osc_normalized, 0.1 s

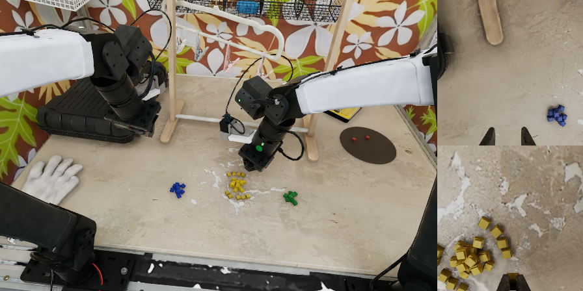R 268 -16 42, 12 22 -97, 86 -50 0, 7. L 268 234 133, 32 -9 -94, -26 -97 0, 23. Camera -162 38 539, 70 4 -71, 9 -100 3

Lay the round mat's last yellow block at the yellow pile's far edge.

[-0.003, 0.000, -0.019, 0.000, 0.000, 0.000, 0.97, 0.000, 0.000, 0.000, 0.000, 0.000, 0.000, 0.47]
